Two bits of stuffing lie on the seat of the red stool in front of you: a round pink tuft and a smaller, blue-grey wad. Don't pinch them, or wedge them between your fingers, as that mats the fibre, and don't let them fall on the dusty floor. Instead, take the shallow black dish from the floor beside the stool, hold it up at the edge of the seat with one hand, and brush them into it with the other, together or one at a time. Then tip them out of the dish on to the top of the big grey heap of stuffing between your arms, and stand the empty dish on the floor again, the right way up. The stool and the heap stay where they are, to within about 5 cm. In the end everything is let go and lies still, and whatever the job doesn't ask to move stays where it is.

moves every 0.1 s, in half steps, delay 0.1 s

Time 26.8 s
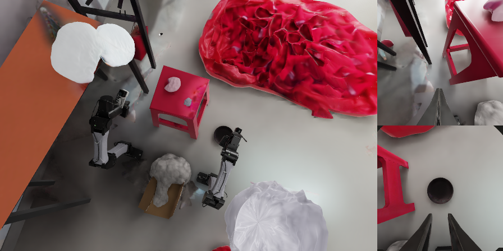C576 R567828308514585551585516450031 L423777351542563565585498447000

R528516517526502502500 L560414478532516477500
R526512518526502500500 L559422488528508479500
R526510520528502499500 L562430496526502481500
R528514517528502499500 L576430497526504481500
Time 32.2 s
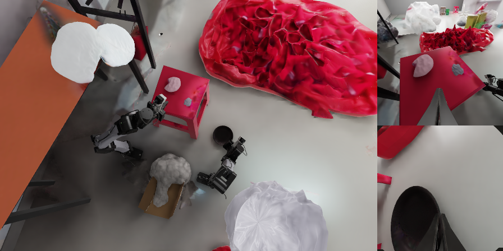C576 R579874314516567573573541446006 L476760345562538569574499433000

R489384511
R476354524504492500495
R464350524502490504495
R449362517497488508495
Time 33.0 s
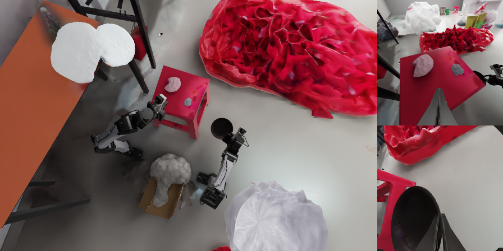C576 R569832324510566575581538455006 L476760345562538569574499433000

R444352507499492508495
R444356505497496508495
R446362503495498511495
R448368501495500511495
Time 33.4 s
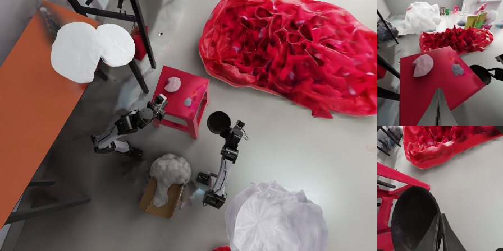C576 R561808328507564576583538460006 L476760345562538569574499433000

R451370497495504511495
R451368497495504509495
R451368495495506509495
R469414487495506509495
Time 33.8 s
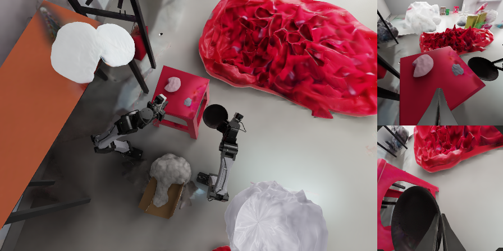C576 R553785333505564577584539462006 L476760345562538569574499433000

R486462477493506509495
R499500470491508507495
R500498478495506507495
R499486486503504506495
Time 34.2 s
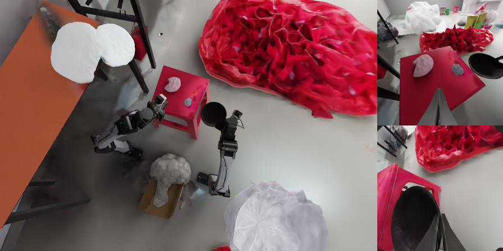C576 R553785331506568573583538458006 L476760345562538569574499433000

R497480492505502506495
R495478494506500503495
R497480494506500503495
R498488496
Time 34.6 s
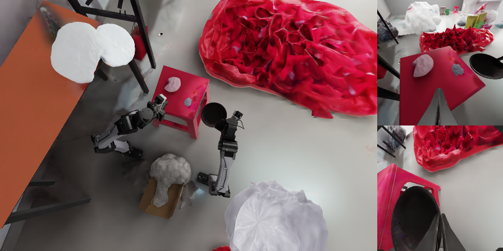C576 R553784330507567574582539457006 L476760345562538569574499433000

R498492496
R496492498
R496492498
R496494498
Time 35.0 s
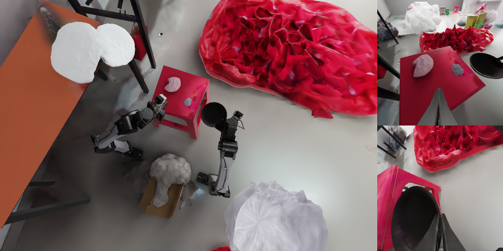C576 R553784330506567574581540457006 L476760345562538569574499433000

R496496498
R498496498
R498496498
R500496498
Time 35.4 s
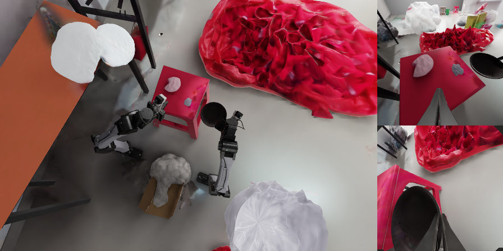C576 R552784330505567574581540458006 L476760345562538569574499433000

R500496498
hold
hold
hold
hold
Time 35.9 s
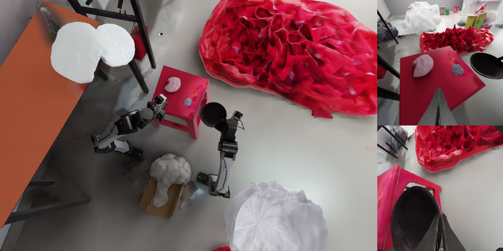C576 R552783330505567574581540458006 L476760346562538569574499433000

hold
R496500500 L515510515
R492500501498502502495 L529522529
R488500501496502502495 L549534546
R484500502494504505495 L560544561
R482506504490504505495 L566550564
R484516506486506505495 L570550564
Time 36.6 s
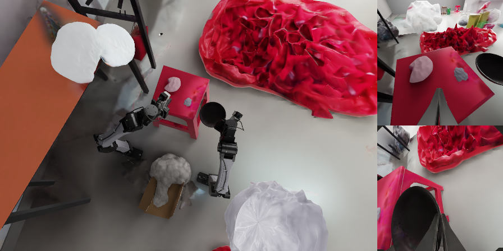C576 R549779329503565576580544459006 L484766354560539569575500434000

R487526509484508504495 L568546562
R491532511482508504495 L559536553
R497532510484508502495 L556534543
R505528512488508499495 L556532535
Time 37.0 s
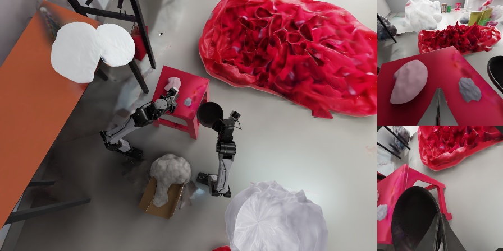C576 R547780329502567574578545457006 L492772361561539569575500434000

R507526511490506497495 L558528515
R507526511490504497495 L560524498
R505524512490504497495 L570516477500506498500
R505522510492504497495 L579502462502508496500
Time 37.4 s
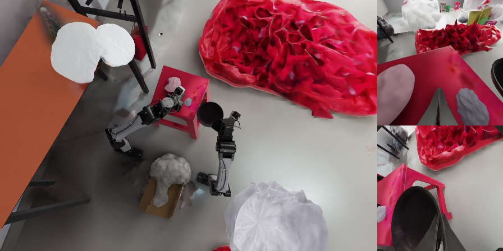C576 R547782329503569572578543455006 L502776360563540566572501431000

R503514506494502499495 L556492473501504494500
R502506502 L552494475502502496500
L554494477502502496500
L543494484
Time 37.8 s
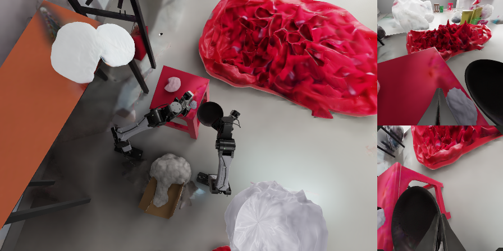C576 R547783330504570571578542453006 L511775355567538564569500427000

L544506480500502498500
L543508484
L545504484498498500500
L546506481
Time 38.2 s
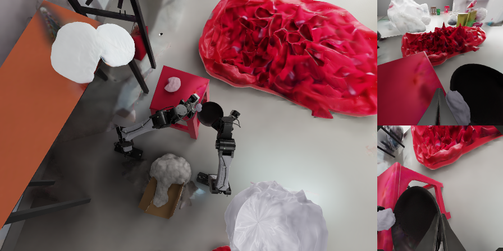C576 R547783330504571571578542453006 L521773350571536561566499424000

L531514487
L518516494497494506500
L498508500499494506500
L484498504498494504500
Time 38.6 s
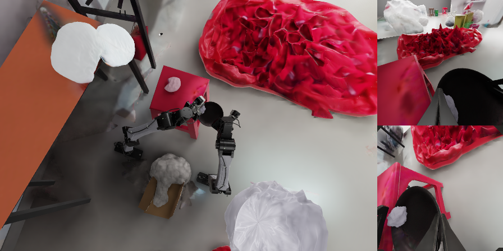C576 R547783330504571571578542453006 L524773348571536560565499424000

L460482502498494504500
L440464500498494502500
L442462502
L424450501
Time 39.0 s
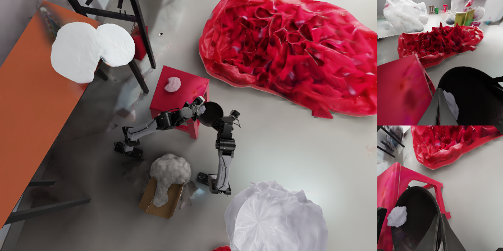C576 R547783330504571571578542453006 L521773347570539560565500424000

L408438503
L394432506
L388446525502498496500
L393470538
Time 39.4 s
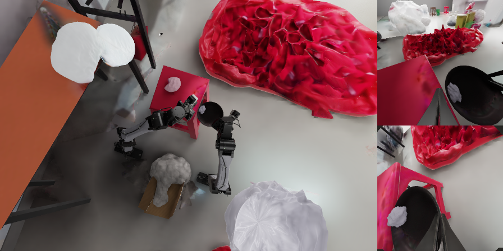C576 R547783330504571571578542453006 L507762349569535563568498426000

L402496546
L441502532498506504500
L448504527498510502500
L445502529498512502500
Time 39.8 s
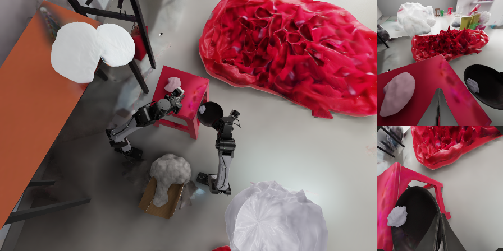C576 R547783330504571571578542453006 L497762355568537563568499427000

L427502539500510502500
L438490528502508498500
L440486522502510496500
L442488524502512496500
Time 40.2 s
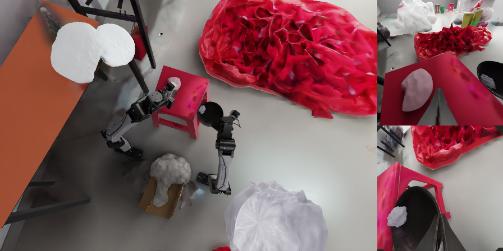C576 R547783330504571571578542453006 L487762362568539563568499427000

L431494537502512498500
L444494525502510498500
L448492521502512496500
L446492519502514496500
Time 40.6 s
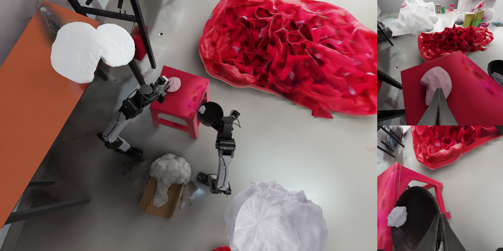C576 R547783330504571571578542453006 L477762370568539562568499427000

L433494531502512498500
L446494521502512498500
L457496508502514498500
L466496501502516498500
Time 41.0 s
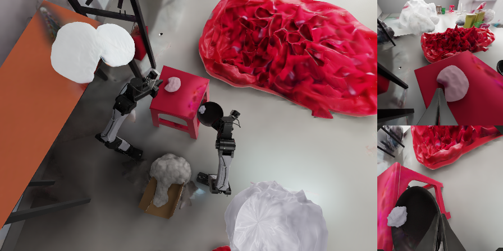C576 R547783330504571571578542453006 L467762377568538562568498427000

L464498501502514500500
L466498499500512500500
L474498497500510500500
L477498494500510500500
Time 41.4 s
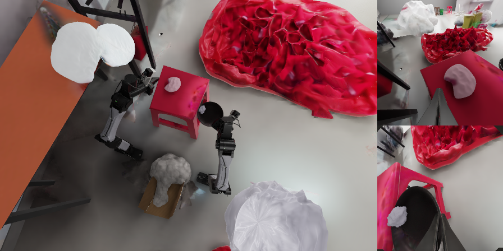C576 R547783330504571571578542453006 L462762380570538561566498425000

L479498494500508498500
L479498494500508498500
L480498496498508498500
L482498496498508500500
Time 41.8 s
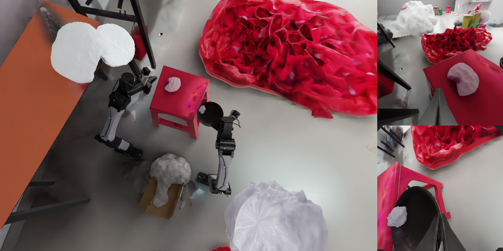C576 R547783330504571571578542453006 L459761382571537560565498424000

L485498493498506500500
L491498493500506500500
L495504492498506500500
L495506494
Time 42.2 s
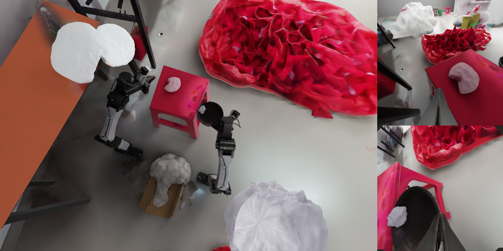C576 R547783330504571571578542453006 L458760382571537560565499424000

L495506494
L495506494
L496506496
L498506496
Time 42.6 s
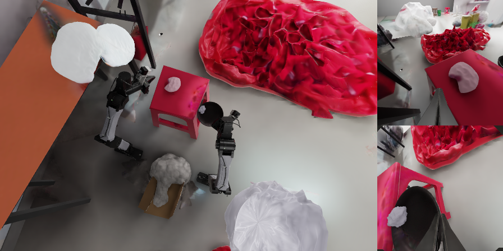C576 R547783330504571571578542453006 L457761381572537559564498423000

L500504496
L500504498
hold
hold
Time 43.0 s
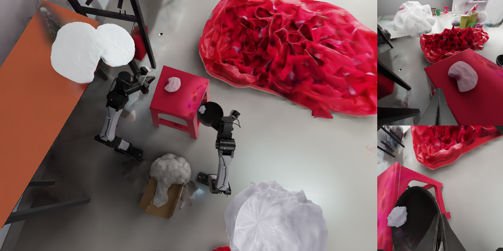C576 R547783330504571571578542453006 L457761381573537558563498422000

hold
L513514513
L527528526
L544540540
L557542555
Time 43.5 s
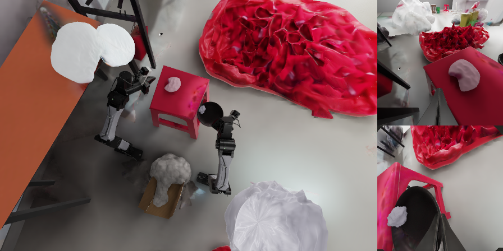C576 R547783330504571571578542453006 L458765382572540556563497422000

L562536558506498497500
L564536562506496497500
L564534562506494495500
L564524542508492495500
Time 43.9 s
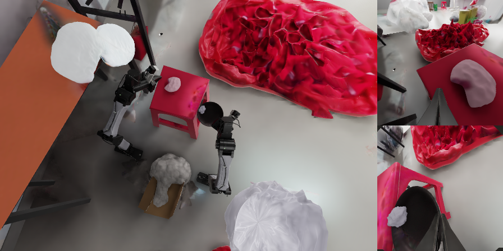C576 R547783330504571571578542453006 L467773388574541554560497420000

L561518526508492495500
L560506500508492495500
L563496486508492495500
L568494473506492495500
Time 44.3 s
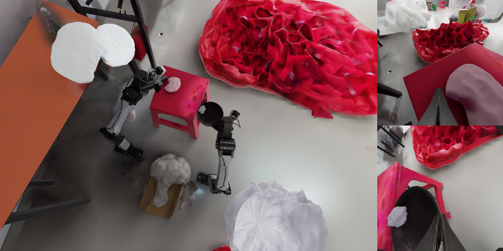C576 R547783330504571571578542453006 L476776387574540553559498419000

L571490463506492495500
L548492479504490496500
L546492478504490496500
L552492475503490494500
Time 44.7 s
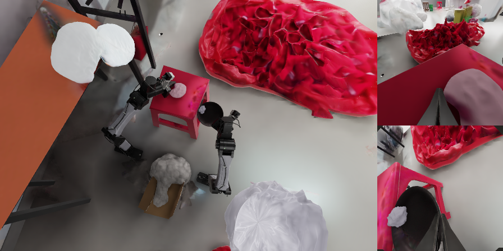C576 R547783330504571571578542453006 L486776379575541552557498418000

L542490482503490494500
L553492471503492494500
L557492470503490494500
L547492483504490496500
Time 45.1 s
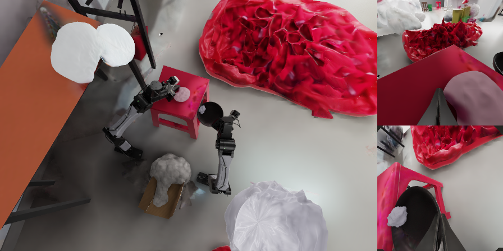C576 R547783330504571571578542453006 L493776371576541550556498417000

L556492475503492494500
L562492476503490494500
L551490485503490494500
L562490474504492496500
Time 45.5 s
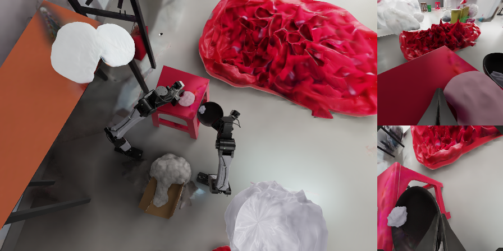C576 R547783330504571571578542453006 L501776365577540550555499416000

L564490472502492496500
L552492479502492496500
L554492473502492496500
L552492475502490496500
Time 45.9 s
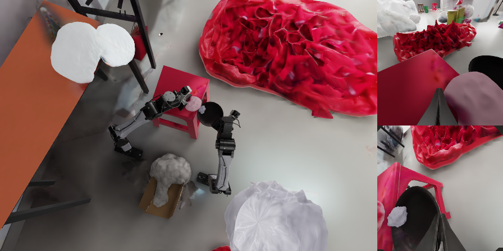C576 R547783330504571571578542453006 L508776360578539549553499415000

L560492476500490496500
L564496472500492496500
L558496478500492498500
L553496483500492498500
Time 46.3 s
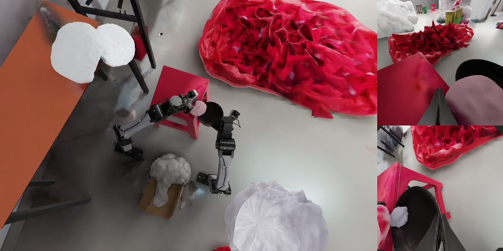C576 R547783330504571571578542453006 L517776355579539547552499414000

L539494490500490498500
L533496491500490498500
L529498491500490498500
L531498491502492498500
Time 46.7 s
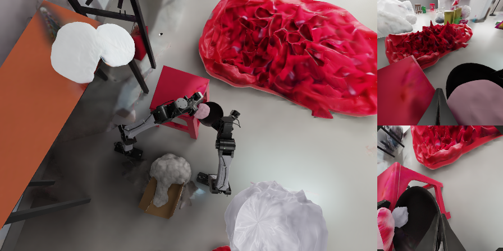C576 R547783330504571571578542453006 L522776352579539547552499414000

L529500491500492498500
L522500496500492498500
L522500496500490498500
L522498496500490498500
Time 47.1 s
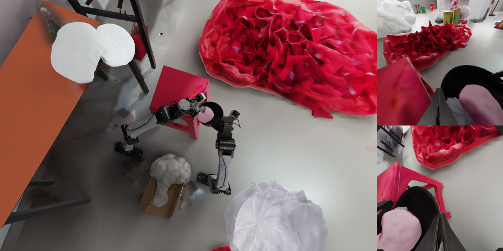C576 R547783330504571571578542453006 L525776351579539547551499414000

L525498494502492496500
L525500492500492498500
L520502496500492498500
L518502498500490498500
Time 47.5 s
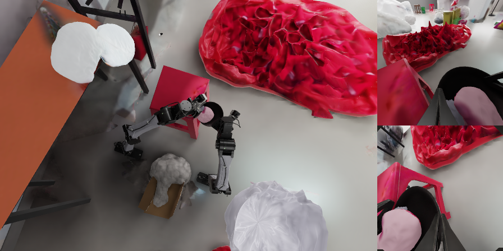C576 R547783330504571571578542453006 L527775350580539547551499414000

L512504501500490498500
L510502501502490498500
L512500501502492498500
L512500501502492498500
